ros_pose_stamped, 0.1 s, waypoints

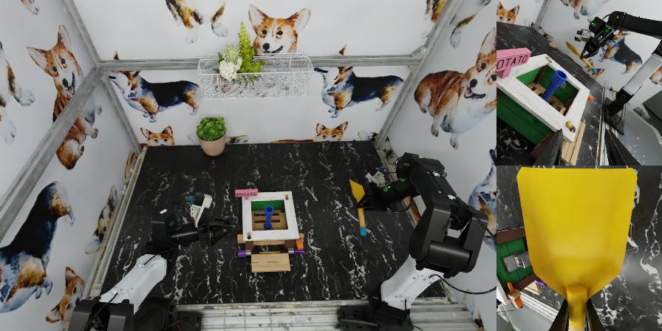R 309 -325 136, 12 50 -86, -15 -85 -51, 15. L 225 120 195, 22 -97 -12, -76 -25 60, 41. Camera -130 61 891, 64 -1 -76, -3 -100 -1
right_pose: {position: {x: 0.3086, y: -0.3253, z: 0.1360}, orientation: {x: -0.960, y: 0.087, z: -0.037, w: 0.263}}
right_gripper: {position: 0.0155}
left_pose: {position: {x: 0.2248, y: 0.1201, z: 0.1948}, orientation: {x: 0.702, y: -0.256, z: 0.361, w: 0.558}}
left_gripper: {position: 0.0414}

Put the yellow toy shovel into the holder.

right_pose: {position: {x: 0.3037, y: -0.2879, z: 0.1568}, orientation: {x: -0.945, y: 0.091, z: -0.035, w: 0.311}}
right_gripper: {position: 0.0000}
left_pose: {position: {x: 0.2347, y: 0.1132, z: 0.2142}, orientation: {x: 0.706, y: -0.221, z: 0.343, w: 0.579}}
left_gripper: {position: 0.0338}
